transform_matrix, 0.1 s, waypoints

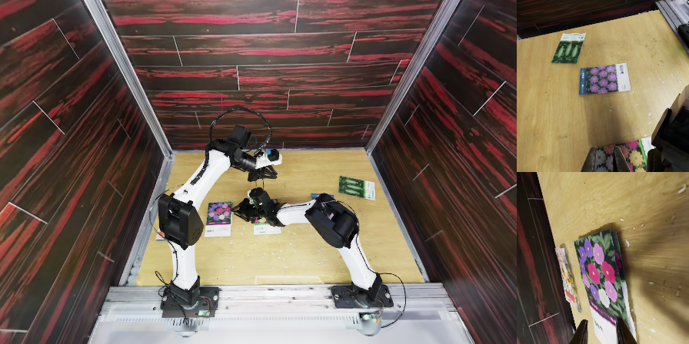R 330 163 47, 27 82 -51, -17 -48 -86, 24. L 358 -2 271, -4 -82 -57, -98 14 -13, 15. Camera -126 50 892, 63 1 -78, -1 -100 -2
right matrix: 0.948 -0.174 0.267 0.330 -0.319 -0.484 0.815 0.163 -0.013 -0.858 -0.514 0.047; gripper: 0.024
left matrix: -0.186 -0.982 -0.043 0.358 -0.551 0.141 -0.822 -0.002 0.813 -0.129 -0.568 0.271; gripper: 0.015

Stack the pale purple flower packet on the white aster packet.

right matrix: 0.936 -0.059 0.347 0.320 -0.314 -0.585 0.748 0.115 0.159 -0.809 -0.566 0.088; gripper: 0.029
left matrix: -0.118 -0.990 0.078 0.408 -0.592 0.007 -0.806 -0.061 0.797 -0.142 -0.587 0.236; gripper: 0.009
